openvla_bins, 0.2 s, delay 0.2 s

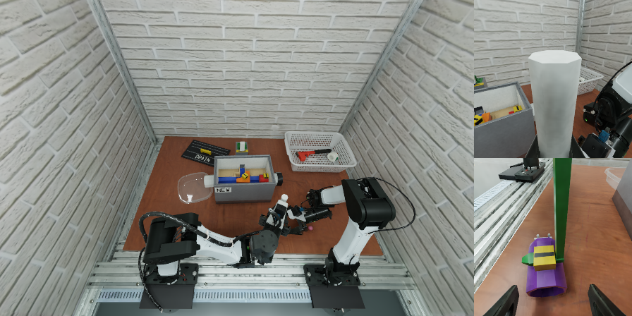R 204 291 832, -91 38 16, -20 -75 63, 70. L 159 171 684, 43 -69 58, 90 34 -27, 20. Camera 865, 2 -65 -76

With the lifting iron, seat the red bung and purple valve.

134 120 126 129 133 134 186 127 120 121 126 131 125 17
